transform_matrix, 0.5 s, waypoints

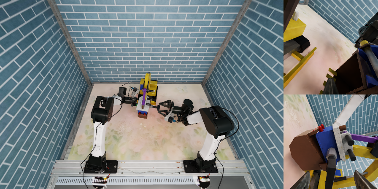R 339 -74 164, 18 98 -3, 23 -2 97, 74. L 443 51 87, -2 -98 -21, -78 -11 61, 0. Camera -130 62 874, 64 -1 -77, 0 -100 1
right matrix: -0.956 0.232 0.180 0.339 0.181 -0.018 0.983 -0.074 0.231 0.973 -0.025 0.164; gripper: 0.074
left matrix: 0.625 -0.780 -0.019 0.443 -0.172 -0.114 -0.979 0.051 0.761 0.615 -0.205 0.087; gripper: 0.000

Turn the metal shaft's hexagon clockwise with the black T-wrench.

right matrix: -0.948 0.242 0.205 0.343 0.207 -0.021 0.978 -0.075 0.241 0.970 -0.030 0.163
left matrix: 0.625 -0.781 -0.021 0.443 -0.173 -0.112 -0.979 0.051 0.762 0.615 -0.205 0.087
